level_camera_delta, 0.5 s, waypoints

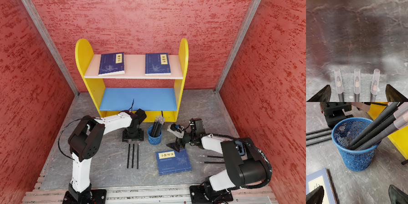R 97 778 404, -80 54 27, 32 1 95, 92. L -121 834 417, -2 100 0, 100 2 6, 79. Camera 855, 0 75 66, 100 0 0

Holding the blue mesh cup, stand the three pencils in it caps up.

R455519517505501518501 L499512502498503499501
